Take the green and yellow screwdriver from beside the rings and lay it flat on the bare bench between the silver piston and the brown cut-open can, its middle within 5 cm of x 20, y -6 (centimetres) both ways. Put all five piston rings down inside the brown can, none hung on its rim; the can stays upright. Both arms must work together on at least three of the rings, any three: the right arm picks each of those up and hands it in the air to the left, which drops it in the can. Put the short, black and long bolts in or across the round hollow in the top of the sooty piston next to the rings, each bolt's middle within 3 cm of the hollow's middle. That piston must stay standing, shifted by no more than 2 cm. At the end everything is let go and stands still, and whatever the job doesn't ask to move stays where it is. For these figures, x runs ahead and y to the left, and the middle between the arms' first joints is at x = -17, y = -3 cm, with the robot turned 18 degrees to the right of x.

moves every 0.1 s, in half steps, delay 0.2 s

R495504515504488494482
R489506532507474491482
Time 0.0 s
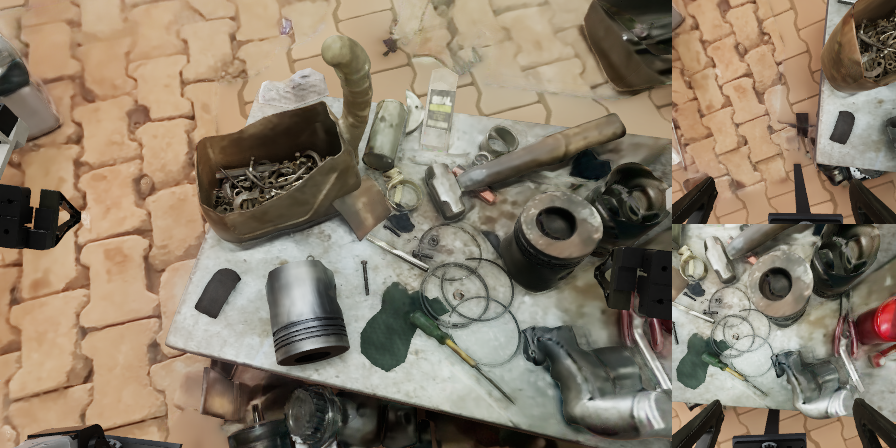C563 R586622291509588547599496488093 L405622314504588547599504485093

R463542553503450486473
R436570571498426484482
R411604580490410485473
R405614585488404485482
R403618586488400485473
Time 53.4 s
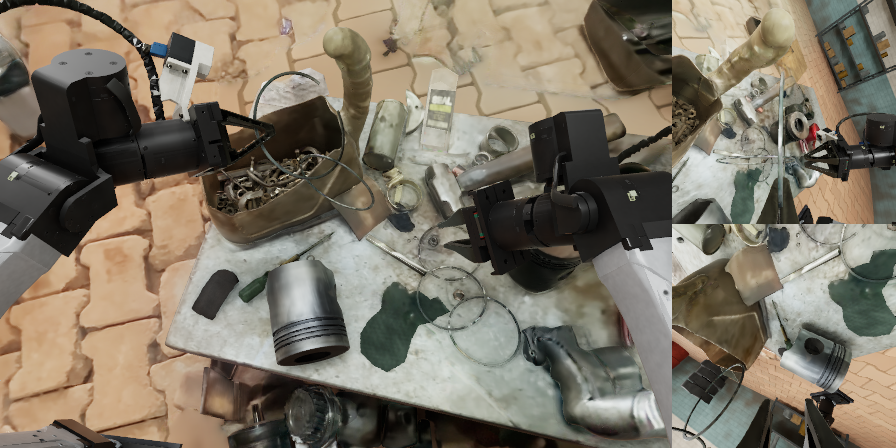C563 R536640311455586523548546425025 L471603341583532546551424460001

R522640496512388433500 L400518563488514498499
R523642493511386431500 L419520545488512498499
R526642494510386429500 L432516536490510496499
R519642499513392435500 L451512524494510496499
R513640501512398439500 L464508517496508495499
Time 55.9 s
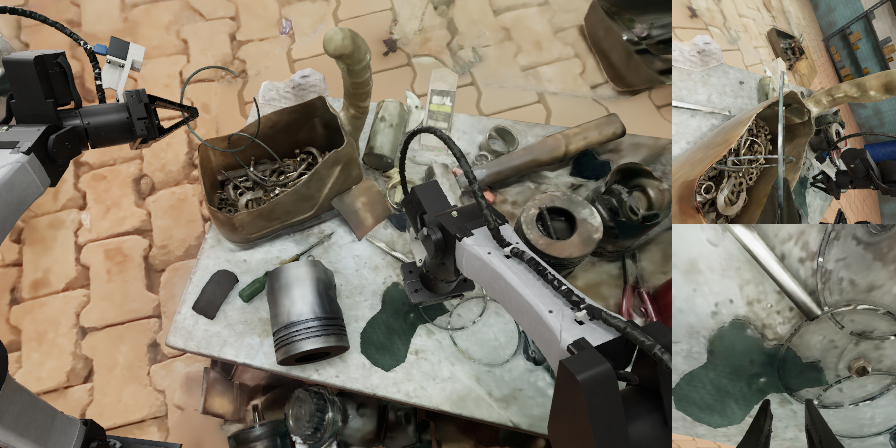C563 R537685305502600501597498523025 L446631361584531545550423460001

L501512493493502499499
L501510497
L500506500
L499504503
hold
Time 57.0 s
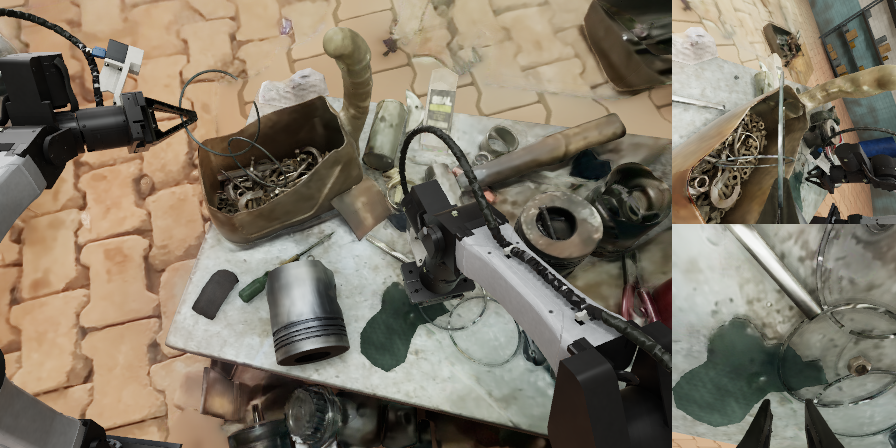C563 R537685305502600501597498523025 L446632360585532543549422462001

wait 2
R500500500500514500500 L499508503497496503499
R501500502500528500500 L499516503494494507499
R500500511500552500500 L505528502488490513499
R499500520500572500500 L513540499482486520499
R499500530500582500500 L528544495479484528499
R501500534500584500500 L545544489476484531499
R503500529500568500500 L552538486477484535499
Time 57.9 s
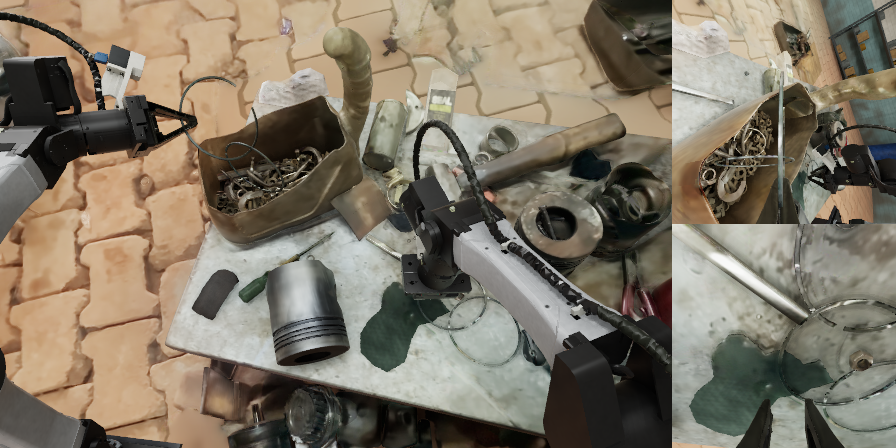C563 R536685308503600501600497495025 L446637359580540544556422471001

R505500524501550502500 L550538484475482536499
R507500512498532501500 L547534488478482532499
R507500506498518501500 L548532490480484530499
R506502500498510501500 L542532496485488523499
R507502497498506501500 L536534503490492517499
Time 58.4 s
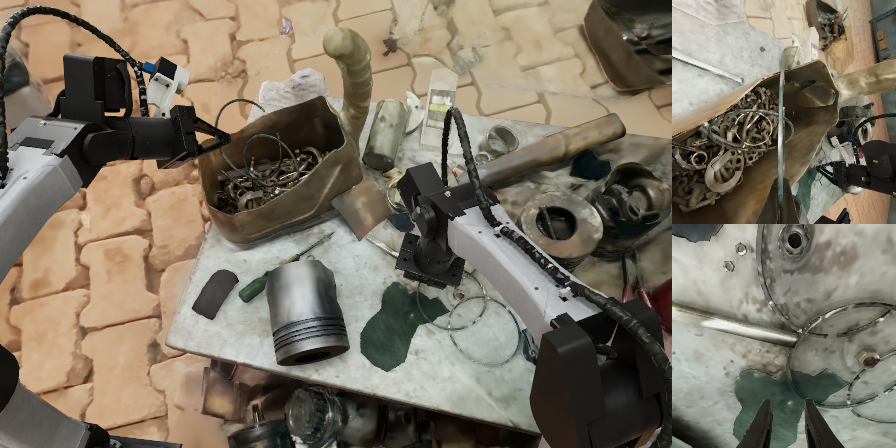C563 R535685313503600501594498467025 L460641355569560541570432481001

R507502497 L519540503492492512499
R507502497 L508540503493492509499
R506502498 L503536501494494507499
R503502497 L502538499494494507499
R502502495 L504532499496496506499
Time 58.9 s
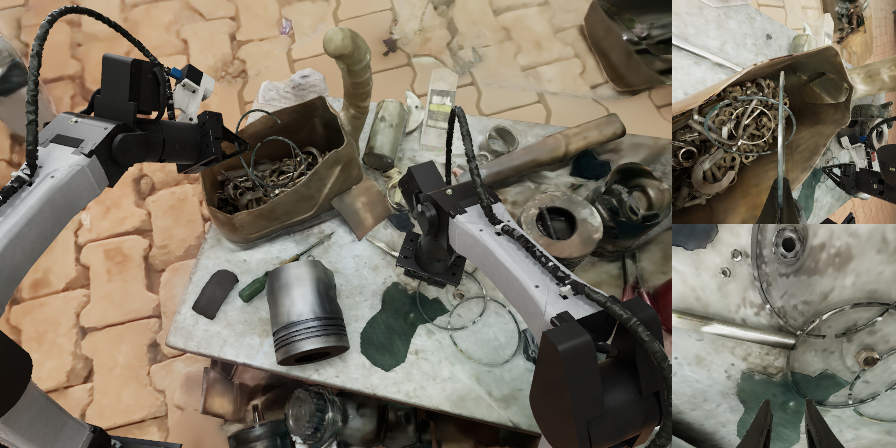C563 R536685313502600501594498465025 L463645354566564540574434484001

R500502496 L504526500496496506499
R501502497 L505520502497496503499
R502502495 L505518502497496503499
R502502495 L505518502
L505520502497496503499
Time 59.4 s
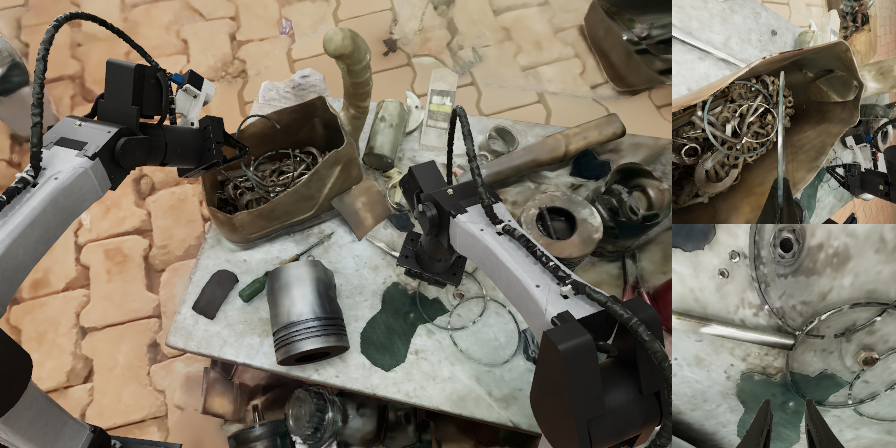C563 R536685313502600501594498465025 L463647354565565539574435485001

L504518500
R499496503 L503516501
L499508503
hold
R499496503
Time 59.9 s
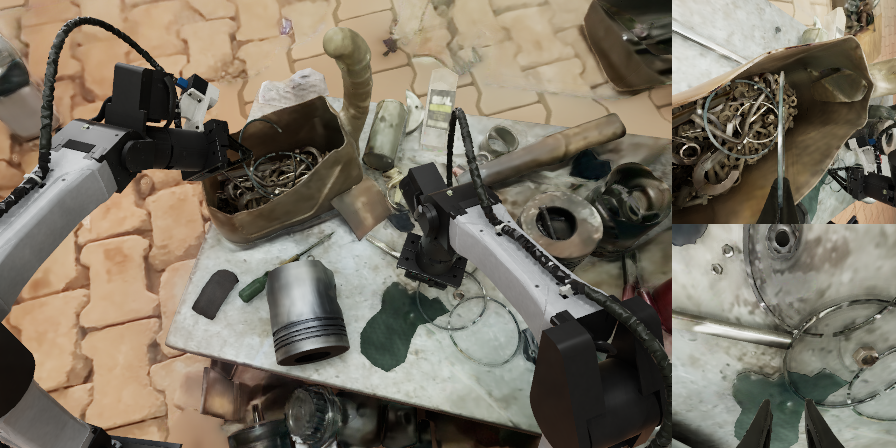C563 R536686313503600500594498465025 L463649354563567539575436487001

hold
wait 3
R498502512504504500500 L499498498500500500529
R497506520509508501500 L500498500500500500529
R499524520507508501500 L499498498500500500520
R500542517507506501500
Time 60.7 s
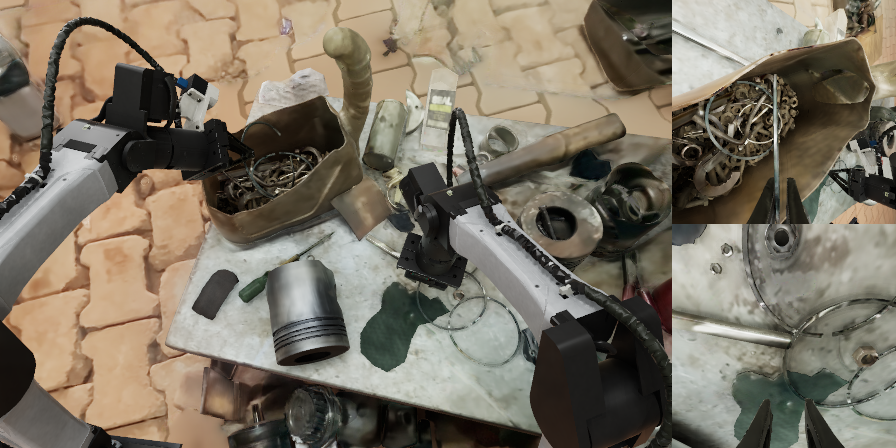C563 R536686313503600500593498464025 L463649354563567540576436488029

R503552507502504499500 L499500498
R504556500 L499502496498500501500
R503550503 L496490484494500502500
R503548503 L492476475490498502500
R503544501499502498500 L511432468504496494506
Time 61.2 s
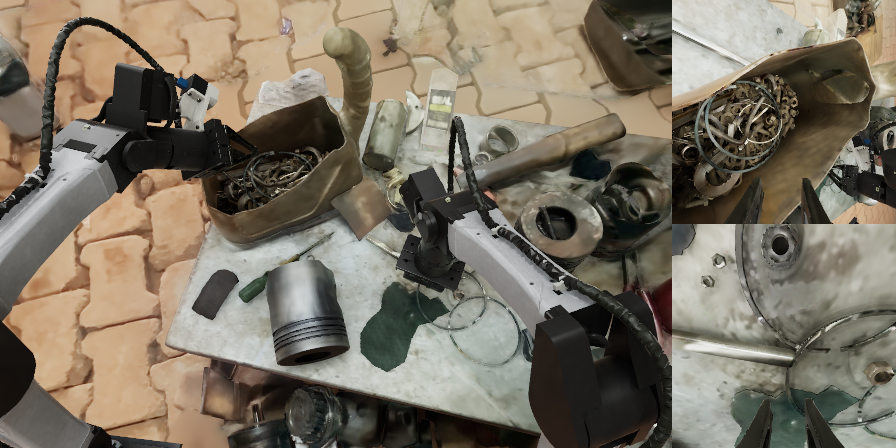C563 R536691314502600502592499462025 L463650354563567540576436488029

R503544497 L530382467524492484506
R505536496497502497500 L562386430530494479507
R503528497 L585414395530496477500
R502522499 L597458377521498477506
R502520499 L598480384519496477500
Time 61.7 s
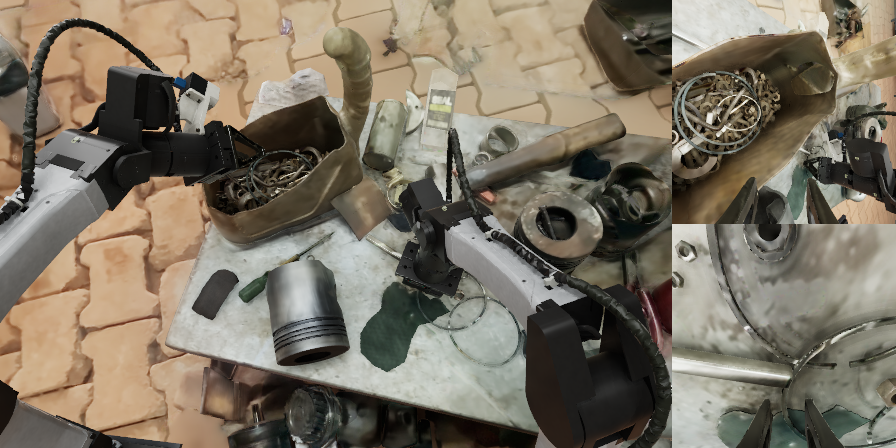C563 R537695313502600502592499461025 L474639339568559543571432482038

R502520499497500499474 L593480394520492475505
R502520499497500499474 L593470398524490473500
R502520499497500499490 L595458398525492471500
R501520497497500499496 L597454397526492468500
R500520496 L594474407519498473500
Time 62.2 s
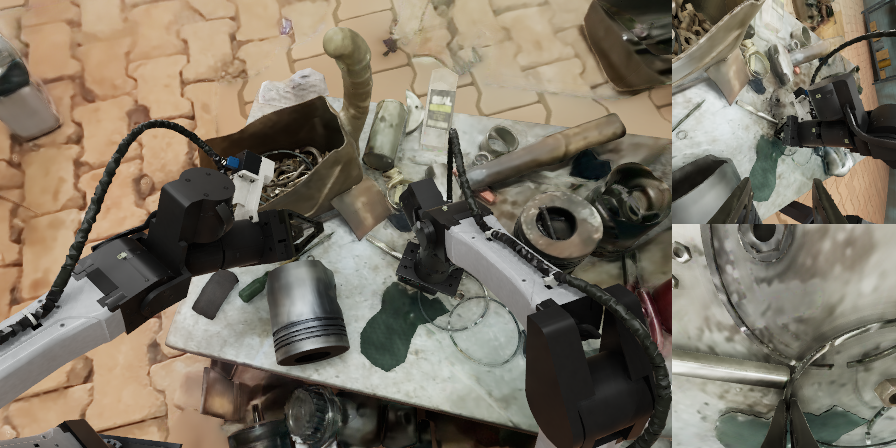C563 R537695313503600501592498461005 L494643312575551542564427474043

R501518493495500498496 L591494416512504480500
R505504481490500496496 L564498460507500486500
R510490466483502496496 L540506493504496494500
R491450478487518510496 L515500511503492497500
R473410485490532523496 L505490513505492496500
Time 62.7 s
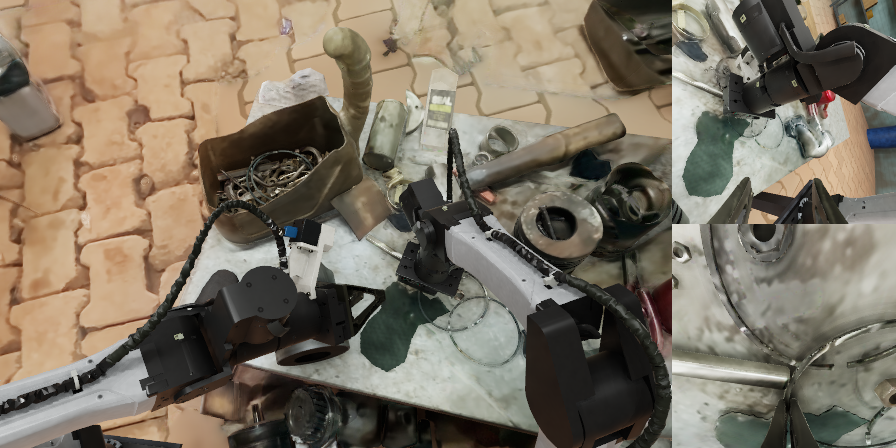C563 R537695312503600500592498460005 L512646294582543538556424466043

R454364503496558545496 L501484513504494494500
R445328520507580562496 L501484513504494494500
R449298523512596573496 L500486511502496495500
R449280524517604580496 L499488509503496497500
R453288517518596577496 L501490508
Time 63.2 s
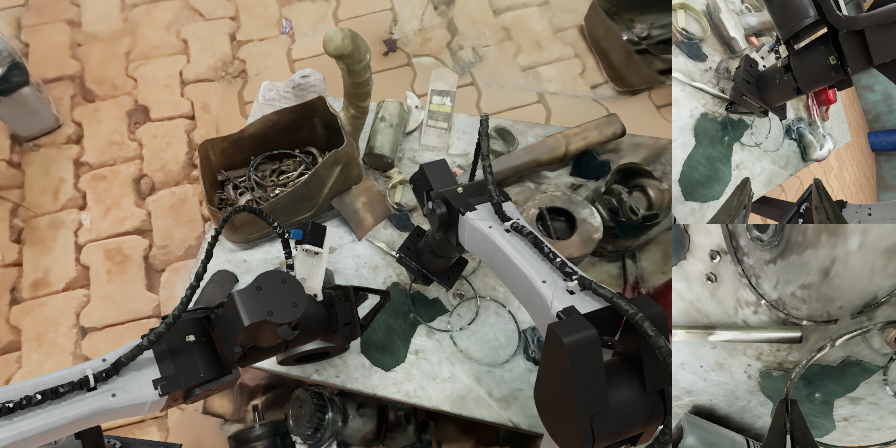C563 R532679315480598502571515432005 L512645295581542540556424466043

R459302510520584572496 L500492504
R470350499516558552496 L501492504
R481394490512534536496 L501494502
R488436492508518520496 L501494502
R493458492505508513496 L503494501
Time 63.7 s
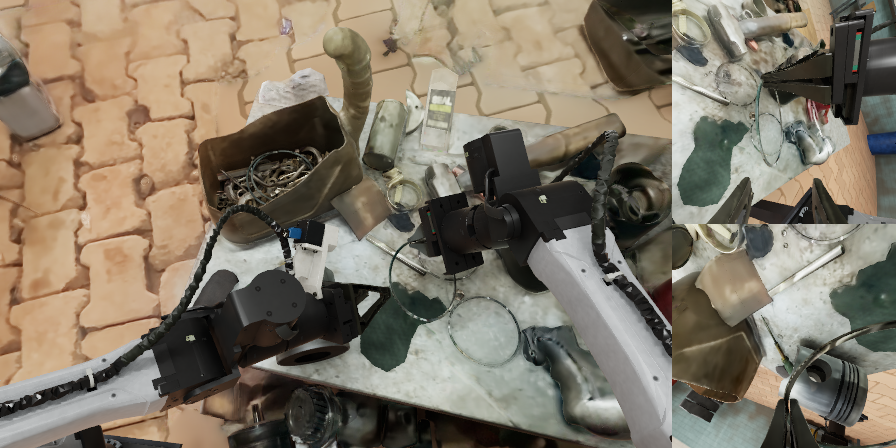C563 R527650317454585527521540411005 L512645296581541542556424466043

R495460493508502510496 L502494499
R496458495512500508496 L502494499
R496458495511500506496 L503494501
R496458495511500506496 L501496502
R497462497511498506496
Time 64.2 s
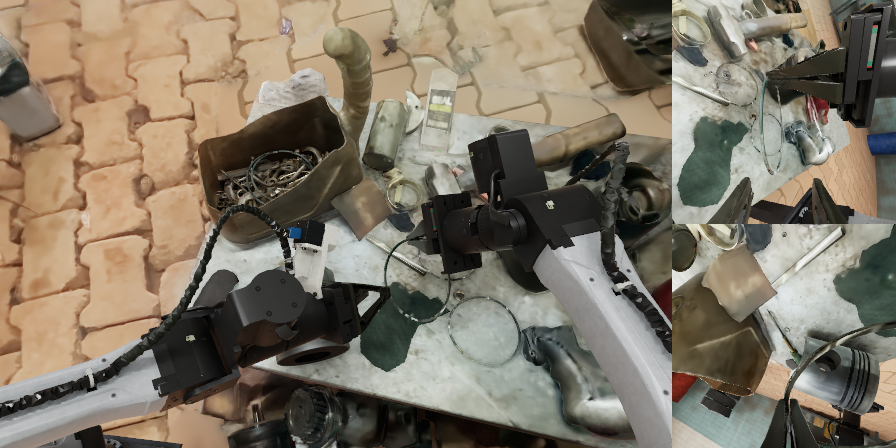C563 R526650316453584527517539409005 L512644296581541542555424466043

R497470499510498504496
R498482501507498501496
R499494503
hold
hold
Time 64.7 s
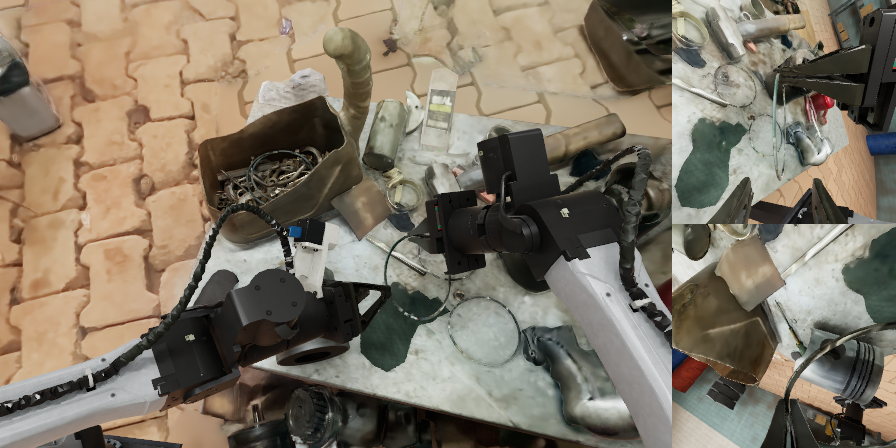C563 R526645315451581531516543411005 L512644296581540542555424466043

L516502507501502497500
L532504515502502495500
L542516520501502497491
L541524522500500500491
L527514515500500500482
L516502509502500499487
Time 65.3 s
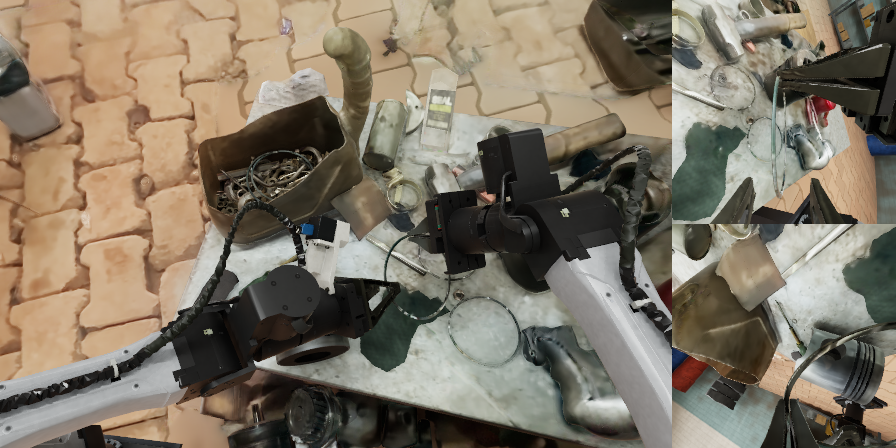C563 R526645316451581531516543411005 L517647298581541542556424466035

L506492504501502497471
L503490503501502497477
L503494501501500497492
L504494499
R503502501499500498522 L504494500
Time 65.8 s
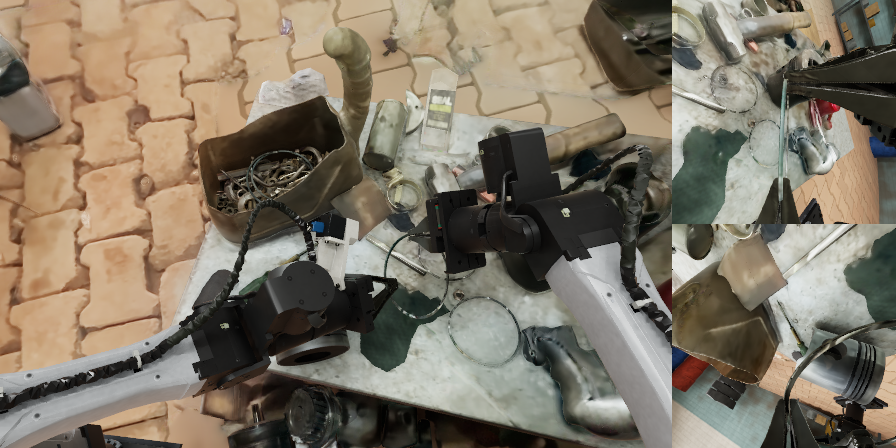C563 R526645316451581531516544412005 L518649300581542542556424467002

R501504502497500499522 L503494501
R503506490495500498516 L502494499
R506512478488498498500
R519492471488498498500 L499502498
R531470470493498499500 L499506496499502503499
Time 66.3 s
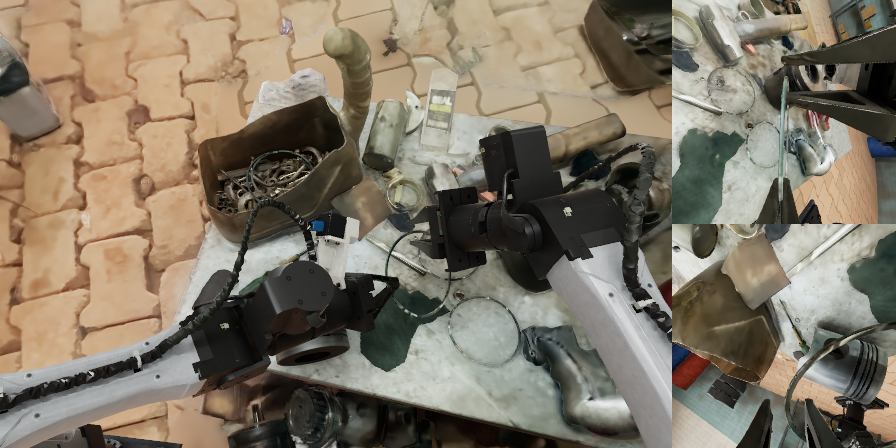C563 R526644316451581531517544412025 L519647300581540543555424466002

R529460480498500501500 L489516494494508511499
R520464486501500502500 L477526492488512520499
R506478483 L452498521485510523499
R502486482 L428468550485506523499
R499492481 L409430575486502519499
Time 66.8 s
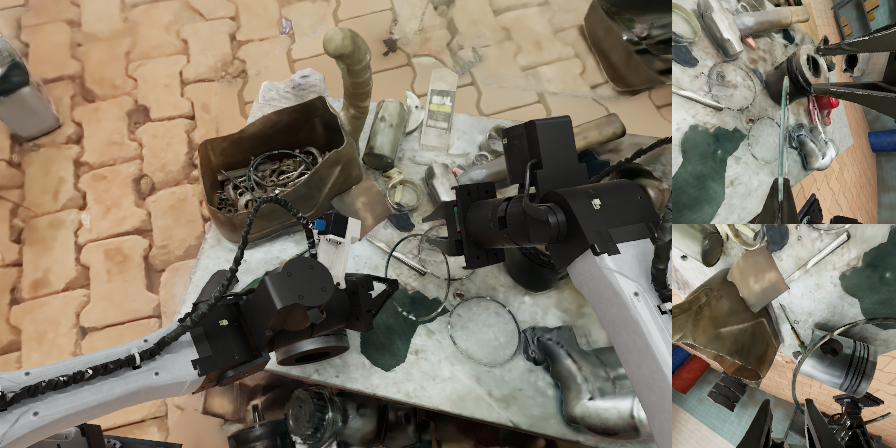C563 R531639315452582532517544412025 L516648302580547538558426468002

R500492483499496503500 L402408578487502516499
R504506479503478492500 L402404573487504516499
R509520475507458480500 L404412566485506517499
R520556492507432463500 L399446566484506519499
R529588514505412448500 L396486569479506523499
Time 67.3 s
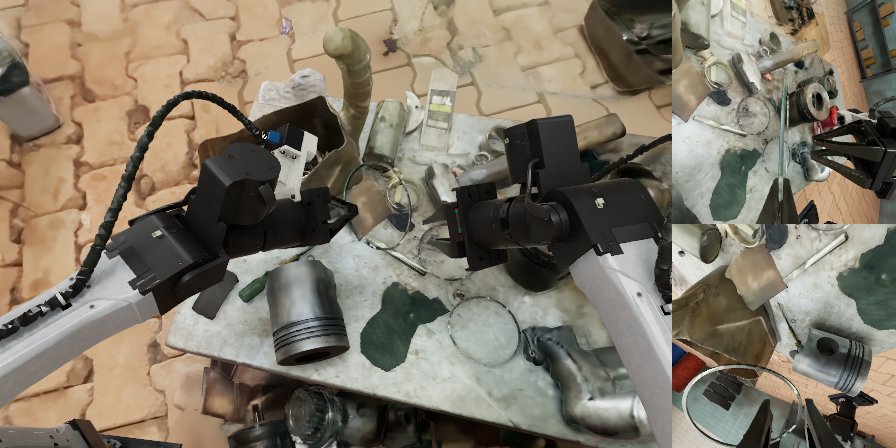C563 R531640313453583529529545416025 L499622326577547543561427471002

R537624539501400437500 L380542565473504530499
R543646543498392430500 L369568561468504532499
R544640545502388428500 L371564571476500527499
R545630547503386428500 L381544584486496519499
R531626550506392433500 L420554570496498510499
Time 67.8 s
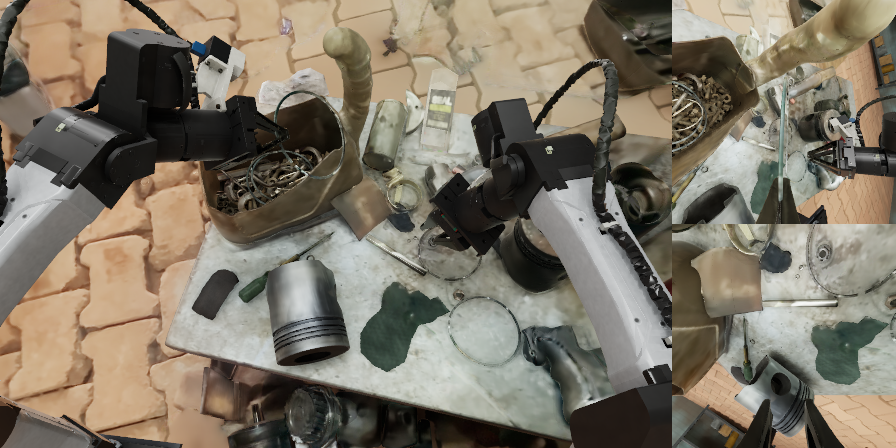C563 R536659323471595511579530446025 L476621345568559543571433479002

R521626552503402438500 L454570553500500504499
R515616526495430455500 L485602517494504502499
R511602506490454470500 L504626499492506501499
R511564496493476481500 L504622488488504503499
R511540489493486488500 L502596484490504502499
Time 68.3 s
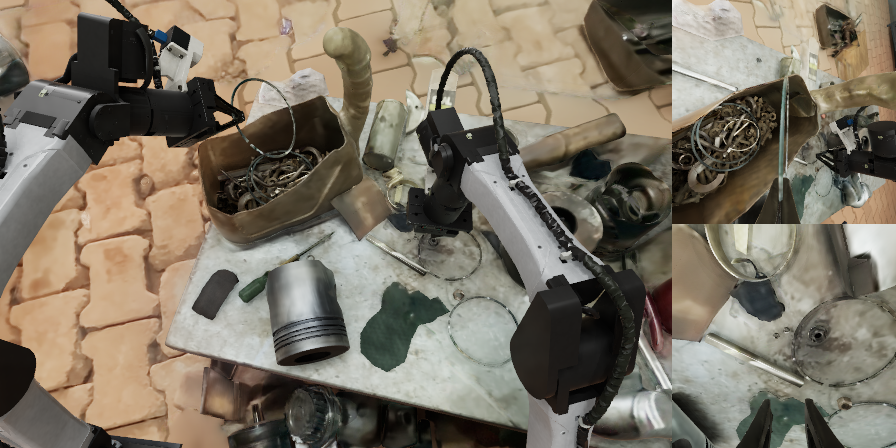C563 R537680332497600505600503497025 L463636357564563544575436484002

R507532486492494490500 L502550488496502500499
R504530483491496493500 L502530488
R503530481489498494500 L504520488
R503530481489498494500 L501514487
R502528482490500496500 L501510487494502500499
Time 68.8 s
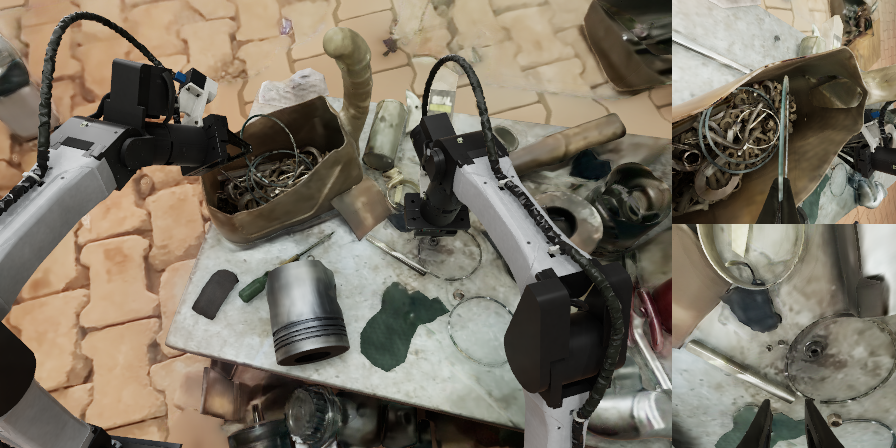C563 R538682333500600506600500502025 L463648356563565542576436486002

R502522484492500497500 L500510485494502500499
R503512490495500498500 L502510484492502501499
L502510484492502501499
L502510484492502501499
L500510485494502500499
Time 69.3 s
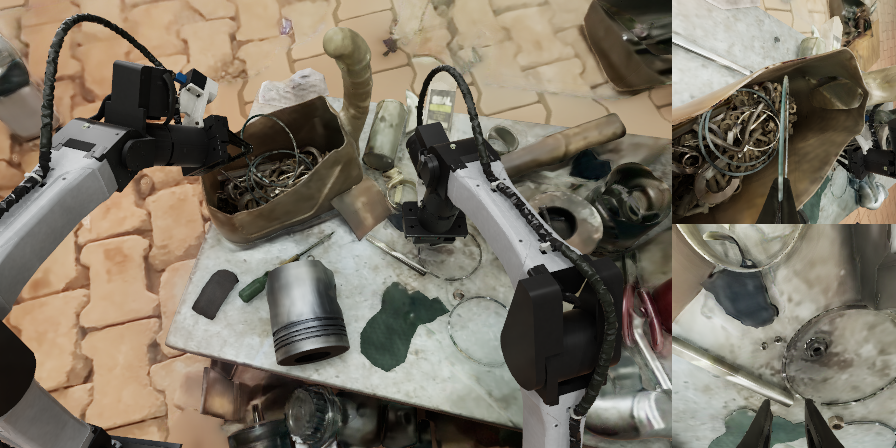C563 R538685330502600502600498503025 L463648356563565542576436486002

L502508488
L503504490
L501502493
L500500496
hold
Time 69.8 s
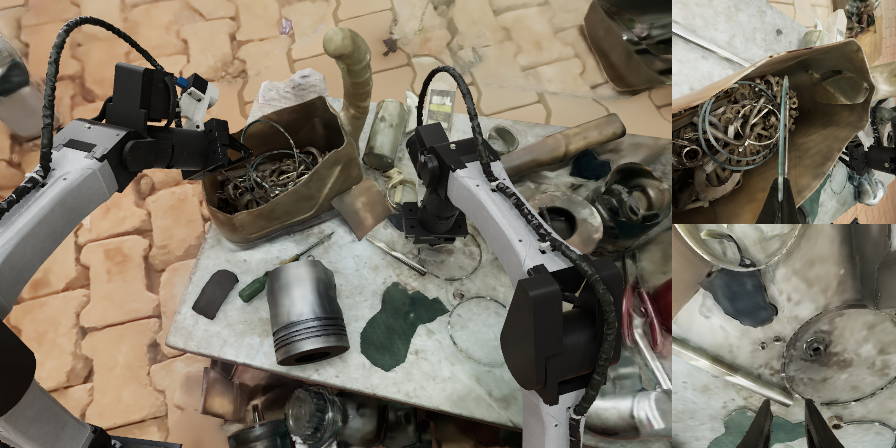C563 R538685330502600501600498503025 L463650354563567540576436487002

R499498503
R499498503 L500494500
L500494500
L500496500
L500496500
L500496500
L501494502
L501494502
L501494502
L501496502
L501496502
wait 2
R497502510503496501500 L499498503502500499529
R496506517507490501500 L499498503502500499529
R497526514505490502500 L499498503502500499520
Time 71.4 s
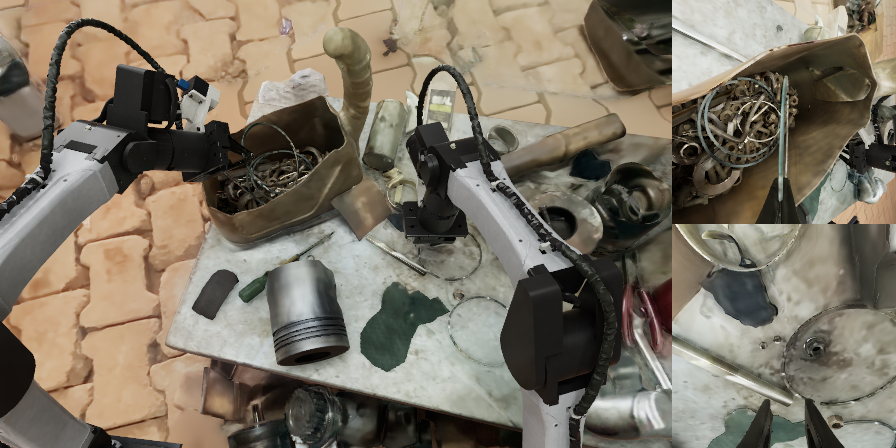C563 R538685330502600502600498503025 L463650354563567539576436487010

R499546507503490501500
R501556497498494501500 L499504498
R503558490496496500500 L499506496496500501500
R501548493 L494494485492498501500
R500538496 L490482476488498503500
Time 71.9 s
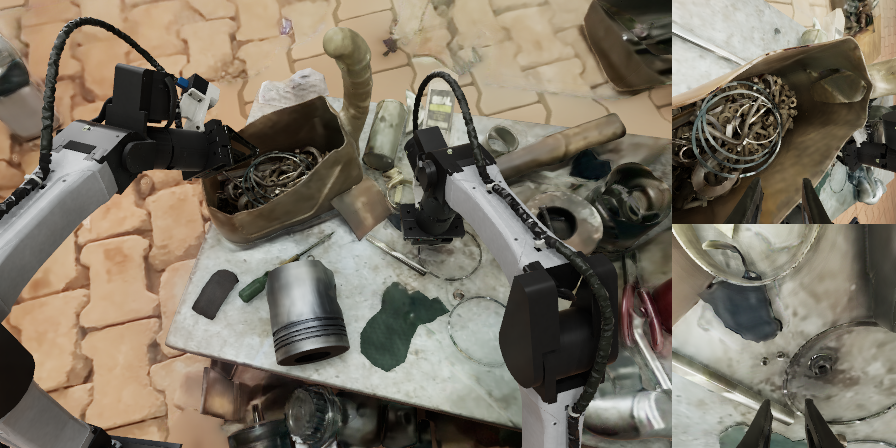C563 R538692331502600503600498506025 L463649354564566540575436487029

R501534493 L509436468502494495505
R503536490497496499500 L530390467520492486505
R504530488 L561406432524492480507
R503520490 L583448405520492479505
R503520490 L592500390510492481506
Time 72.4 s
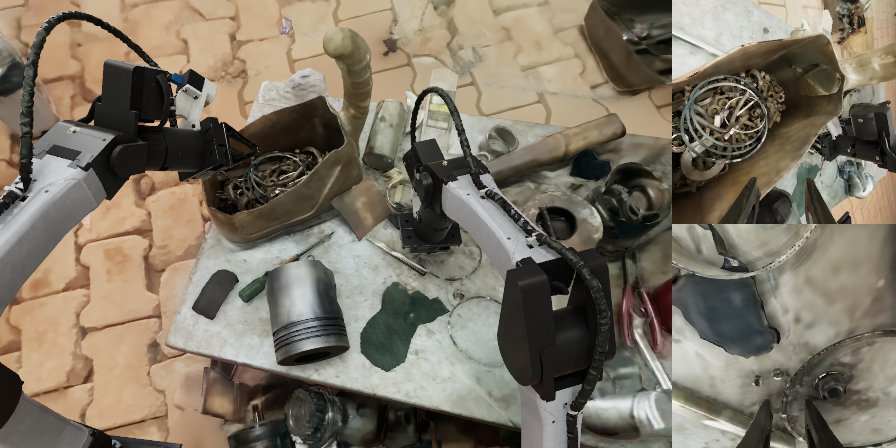C563 R538695331502600503600498506025 L468636347567560544572433481035

R502520488 L595516398508490482500
R504520488496496500474 L591510405511486478505
R504520488496496500474 L591496410516484476500
R504520488496498500490 L593486409517486474500
R504520488494498500500 L596484410517486472500
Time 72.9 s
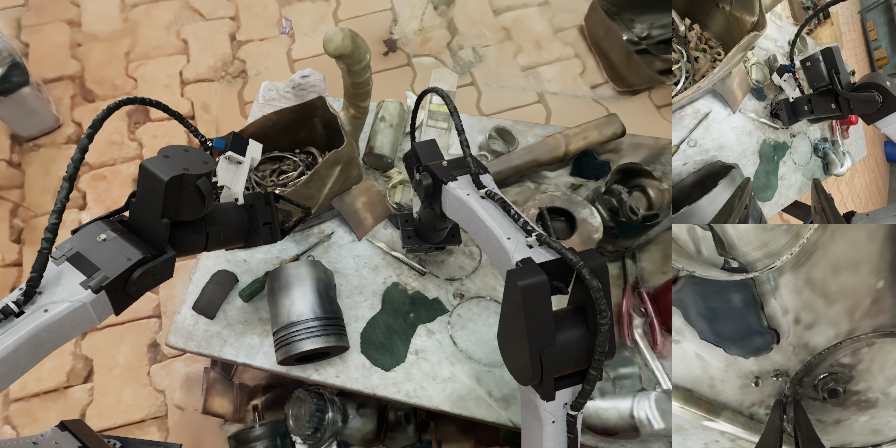C563 R538695331502600504600498507004 L490640316576550541563427472043

R502520484493498499500 L593502420511492478500
R504520483493498499500 L590522430506498487500
R507504469486500497497 L562526473501494493500
R509490458480500497497 L541536505500490500500
R496452457481520506497 L516530524499486503500
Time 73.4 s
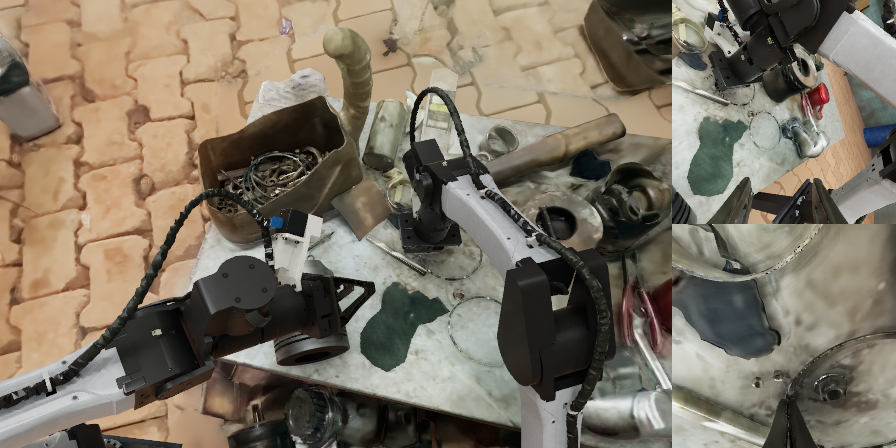C563 R538695331502600504600498507004 L510640293585539537552423462043

R482414460483538516497 L506522526499486503500
R466376453486570529497 L501516523498488501500
R460350436487596542497 L500516522498488501500
R462330416486610546497 L500518522499488503500
R464322409488614550497 L501520519497490503500
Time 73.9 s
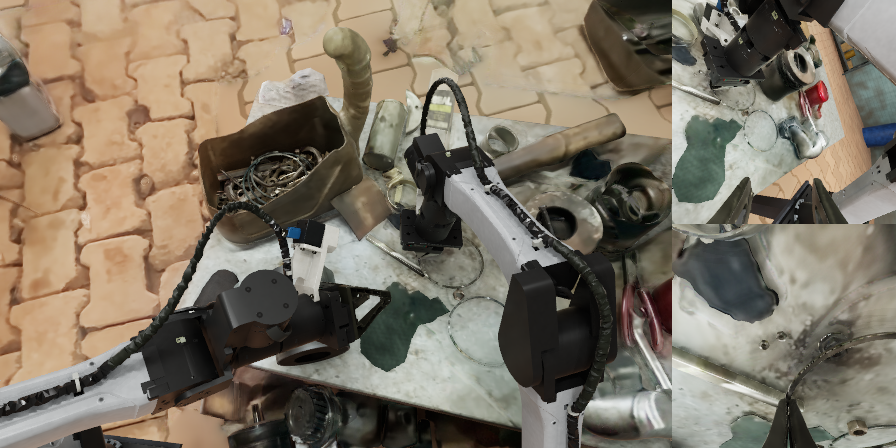C563 R535686325493600495598506484004 L512641294584538538552423462043

R465340439492614555497 L500520517497492503500
R462362470495612558497 L500512511499494503500
R462380507501612562497 L500502504
R464386534506614564497
R471402524509592555497
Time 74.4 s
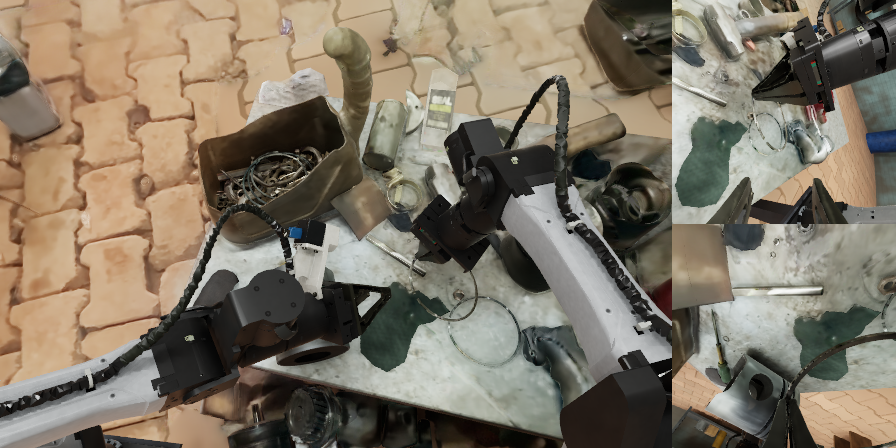C563 R529657315463592510556531423004 L512644296582540542555424466043

R476412510511568545497
R484434502510542530497
R490452502508524520497
R491464506508512514497
R494472500506506510497
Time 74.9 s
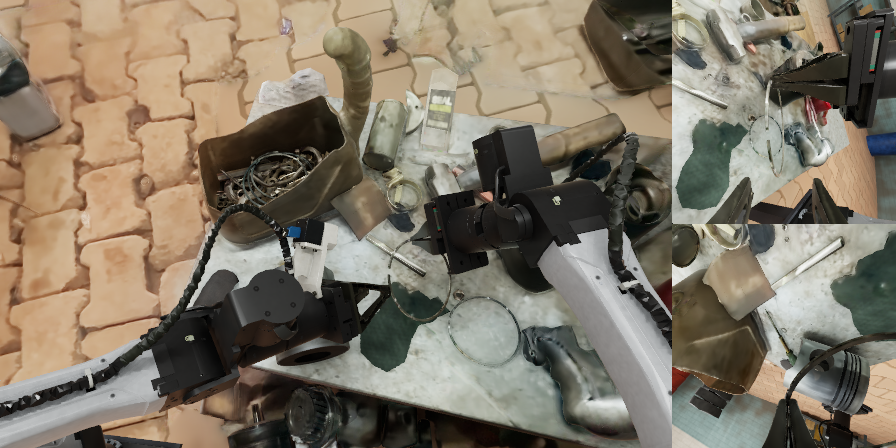C563 R528648316454584527520540410004 L512644296581540542555424466043

R495474498507504508497
R495474498507502508497
R495476498507500506497
R496480500506500504497
R498488501
